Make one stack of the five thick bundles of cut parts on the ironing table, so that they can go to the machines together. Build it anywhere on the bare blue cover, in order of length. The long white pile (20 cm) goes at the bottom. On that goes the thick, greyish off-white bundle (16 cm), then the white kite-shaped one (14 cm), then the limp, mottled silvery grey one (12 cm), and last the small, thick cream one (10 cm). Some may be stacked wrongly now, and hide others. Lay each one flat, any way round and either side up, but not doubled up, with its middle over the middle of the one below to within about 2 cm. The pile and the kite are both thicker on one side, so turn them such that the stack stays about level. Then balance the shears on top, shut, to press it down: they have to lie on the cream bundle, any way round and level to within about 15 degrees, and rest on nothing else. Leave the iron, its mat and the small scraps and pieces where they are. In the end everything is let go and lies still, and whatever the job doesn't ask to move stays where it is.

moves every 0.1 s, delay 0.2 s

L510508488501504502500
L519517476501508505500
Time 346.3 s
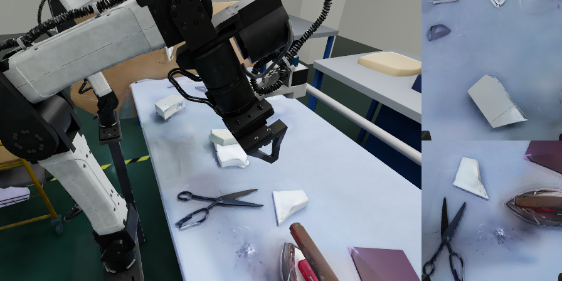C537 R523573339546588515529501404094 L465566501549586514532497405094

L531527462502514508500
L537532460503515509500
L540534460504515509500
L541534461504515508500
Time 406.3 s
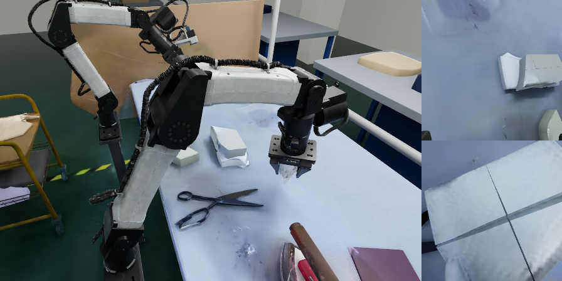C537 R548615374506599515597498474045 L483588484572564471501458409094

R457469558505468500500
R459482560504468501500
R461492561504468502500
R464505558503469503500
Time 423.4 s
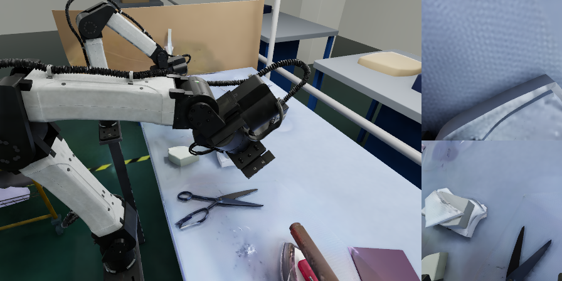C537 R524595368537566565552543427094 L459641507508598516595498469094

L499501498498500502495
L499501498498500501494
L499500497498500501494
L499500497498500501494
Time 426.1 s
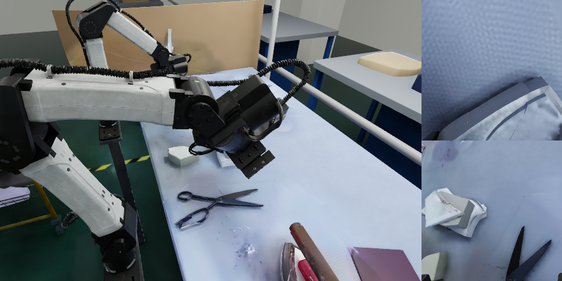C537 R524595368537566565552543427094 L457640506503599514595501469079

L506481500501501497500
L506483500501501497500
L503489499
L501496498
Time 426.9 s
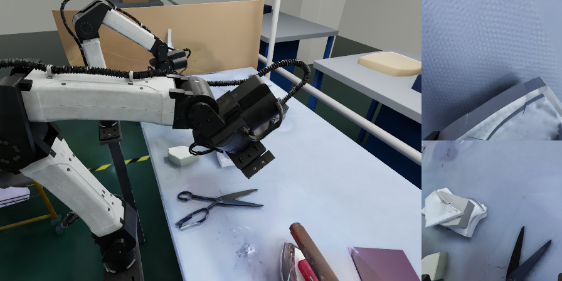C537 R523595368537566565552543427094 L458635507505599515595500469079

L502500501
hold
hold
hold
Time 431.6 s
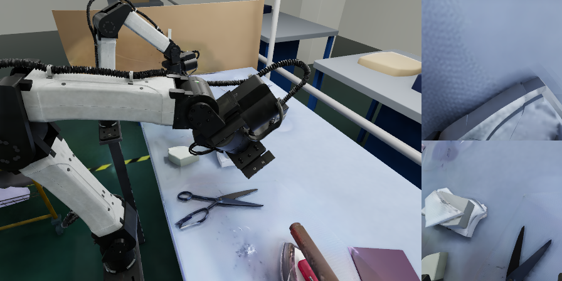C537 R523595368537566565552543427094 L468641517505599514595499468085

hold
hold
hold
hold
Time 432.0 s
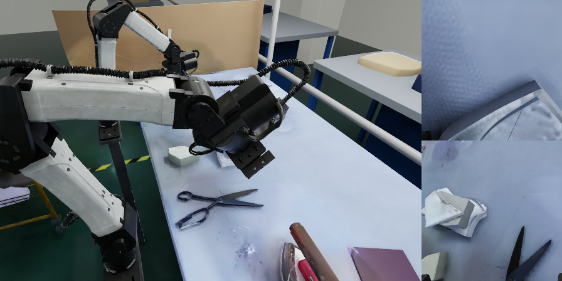C537 R523595368537566565552543427094 L468641518506599515595499469094

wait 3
L498499497500497500500
L495498494500495500500
L494499492500493500500
L493500491500493500500
L492501492500494500500
L492503492500496500500
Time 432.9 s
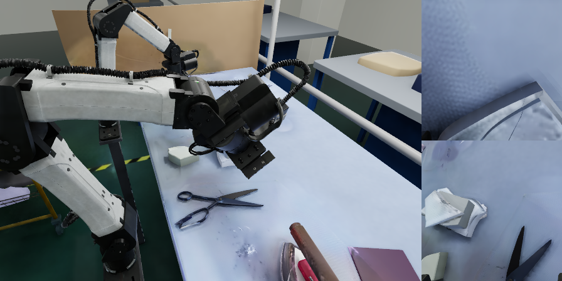C537 R523595368537566565552543427094 L468641518506599515596498473094

L493502493
L494500494
L494500494
L494500494
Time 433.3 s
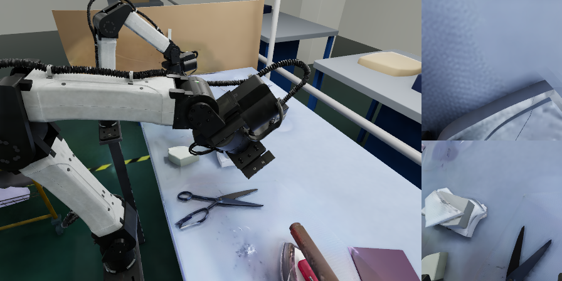C537 R523595368537566565552543427094 L467641517505599514597499476094

L494500494501499500495
L494500494501499500495
L495500495501500501494
L495499497500500501494
L497499499500500501494
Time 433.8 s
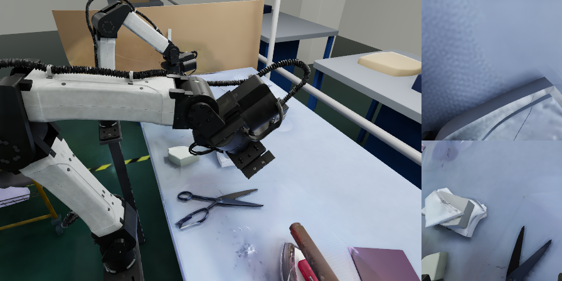C537 R523595368537566565552543427094 L466641516506599515597498476088

L497499499500500501494
L497500500500500501494
L497500500500500501494
L498499500500500501494
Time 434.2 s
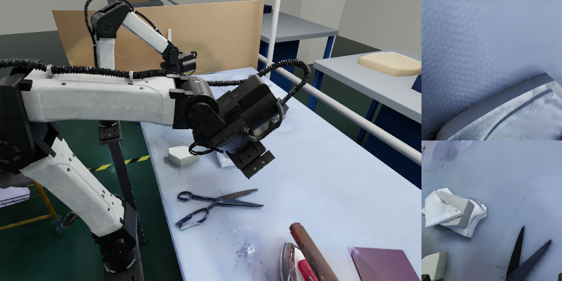C537 R523595368537566565552543427094 L466641516506599515597498477081

L498500500500500501495
L498500500500500501495
L498499500500500501507
hold
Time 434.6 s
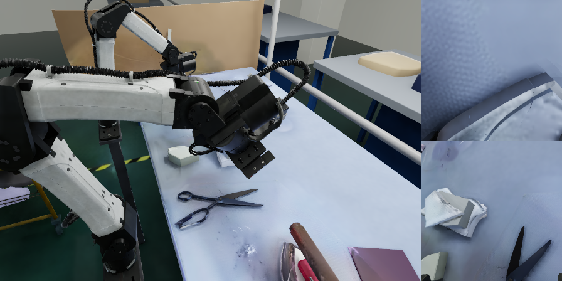C537 R523595368537566565552543427094 L466641516506599515597498477080

hold
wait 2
L499489500
L499478500
L501478501
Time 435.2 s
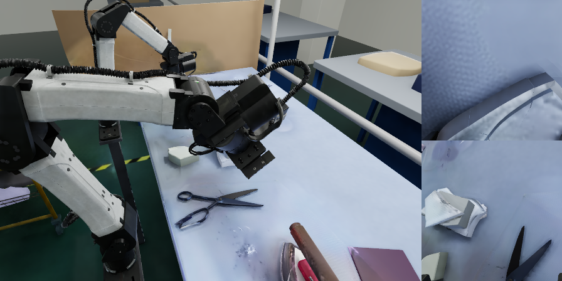C537 R523595368537566565552543427094 L465641516505599514597499477080

L506481504
L507489505
L507493505
L508493505502500498500
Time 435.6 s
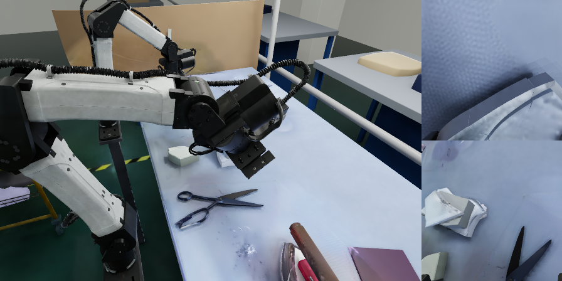C537 R523595368537566565552543427094 L464638515503599513597500477080

L509493506502500497500
L508494506502500497500
L506496504
L504498502
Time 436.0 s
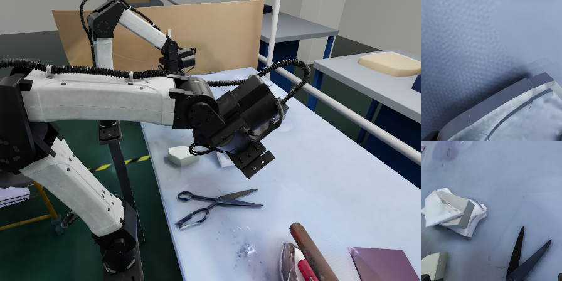C537 R523595368537566565552543427094 L465636516504599514597500477080

L503499502
L502500502
L502500501
L502500501
L502500501
L502500501
L502500501
L502500501
L502500501
L502500501
hold
L501490500500501500500
L501480500500502500500
L505463494500511500500
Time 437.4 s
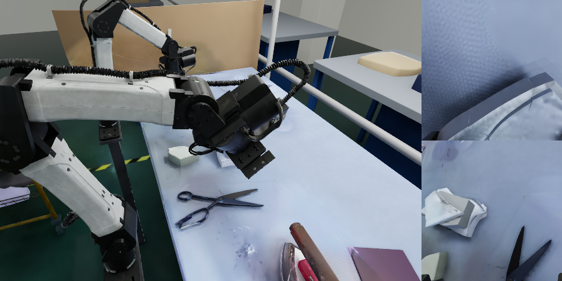C537 R523595368537566565552543427094 L465636516504599515597499477080

L503451485498519503500
L506450469496529506500
L507455457495535509500
L508467446494539510500
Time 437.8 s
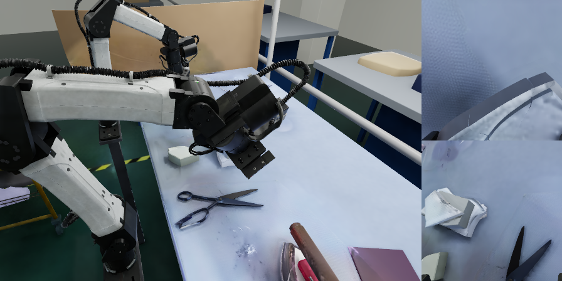C537 R523595368537566565552543427094 L473621516513598518593495464080

L509474442494540511500
L511480440494540510500
L515484440494540510500
L517493440494540510500
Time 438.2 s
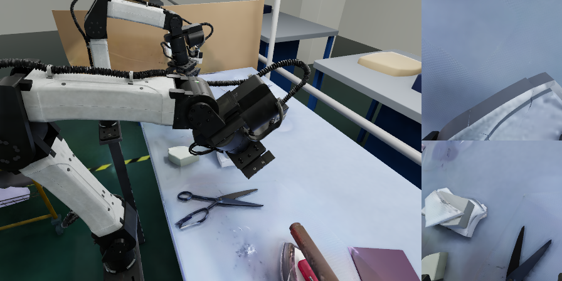C537 R523595368537566565552543427094 L482608499517598515572498431080

L519501441494540511500
L519506441495539511500
L521507441496539510500
L522508440497539509500
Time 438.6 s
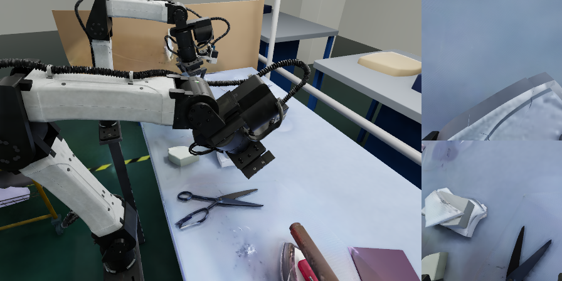C537 R523595368537566565552543427094 L492602480520598508539500408080

L523510441498540509500
L522514442498540508500
L522517442499540508500
L521521443500540508500
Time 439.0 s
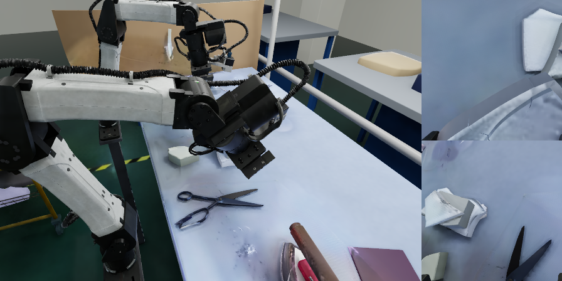C537 R523595368537566565552543427094 L504600461522598502500502400080

L522523443500541507500
L520527447501541507500
L517531451501540507500
L510533462501535507500
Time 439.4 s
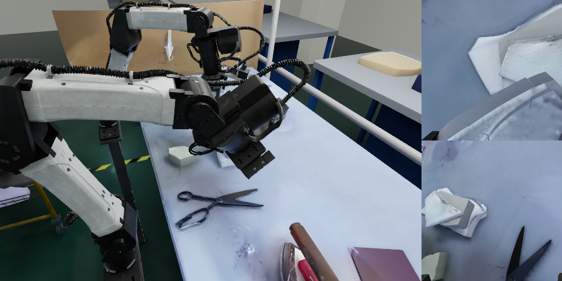C537 R523595368537566565552543427094 L514601442524597496462505408080

L504535471501530507500
L498529483500520507500
L498523489499513506500
L498520492498507506500
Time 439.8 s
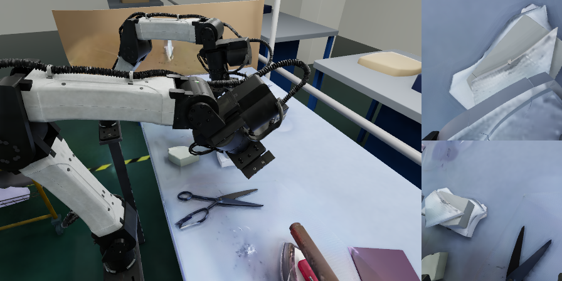C537 R523595368537566565552543427094 L516607432521598493437508423080

L498519492497505506500
L498519492497504506500
L498519492497503506500
L498517493498503506500
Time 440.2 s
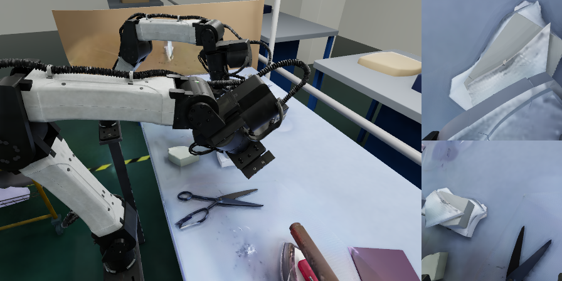C537 R523595368537566565552543427094 L516607431521598493434508425080

L498512495498502504500
L499504498
L499498499
L499497500
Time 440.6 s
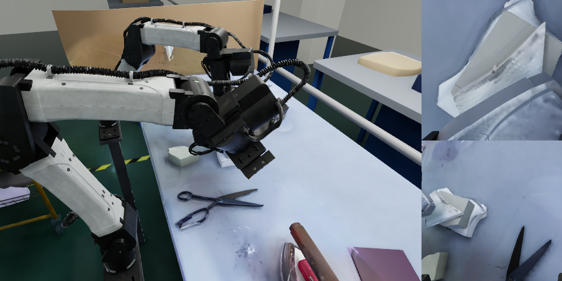C537 R523595368537566565552543427094 L516612430515598490431503427080

L499498501
L500498501
L500498501
L500498501
L500498501
L500498501
L500498501
L500498501
L500498501
L500498501
L500498501
L500498501
L500498501
L500498501
L500498501
L500498501
L506505495
L512511488
L513517487
L510529489
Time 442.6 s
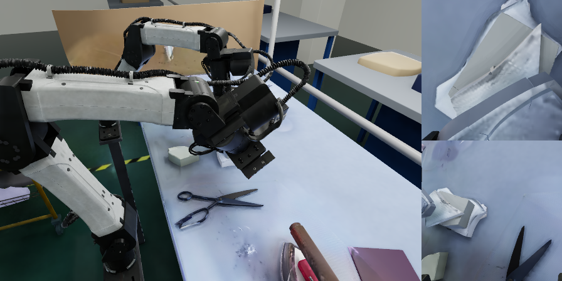C537 R523595368537566565552543427094 L517610429517598489431504427080

L503536492502499505500
L503535494501499504500
L501534496501499504500
L501532497501499503500
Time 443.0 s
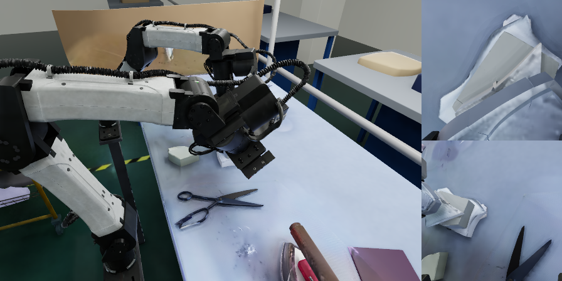C537 R523595368537566565552543427094 L519613427518598488431504428080

L501526496
L502519496
L502514496
L502513496
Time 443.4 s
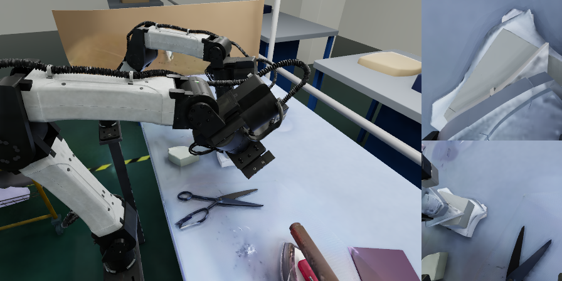C537 R523595368537566565552543427094 L519618427516598489431503428080

L501513497
L500513497
L499512498
L499510499
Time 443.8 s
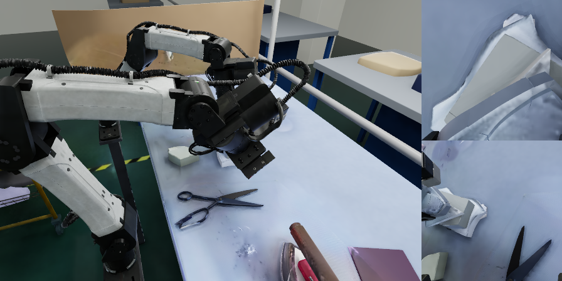C537 R523595368537566565552543427094 L520618426517598489431504427080

L499509501501499502515
L499506502501499502515
L499503501501500501509
L500501501
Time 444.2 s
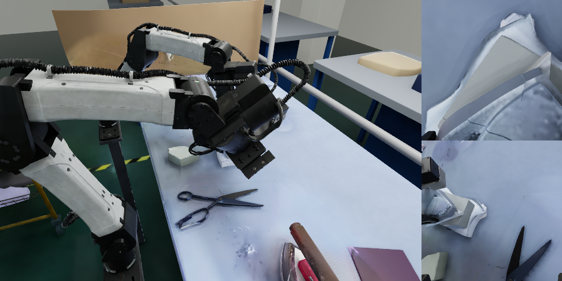C537 R523595368537566565552543427094 L520621426516598489432503427094

hold
hold
hold
L500498501
